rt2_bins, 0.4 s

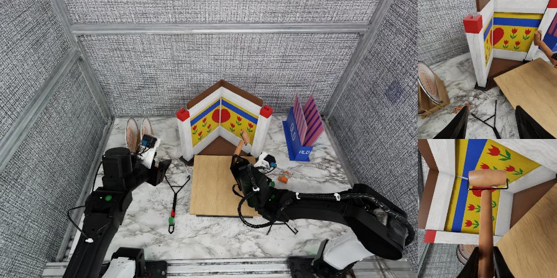R 331 -40 192, 95 21 -22, -13 -36 -93, 18. L 284 216 266, 79 -45 -42, -50 -87 -1, 56. Camera -151 66 873, 65 -1 -76, -2 -100 0

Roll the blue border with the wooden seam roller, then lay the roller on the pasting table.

0 109 135 114 73 152 130 245 128 128 128 128 128 128 105
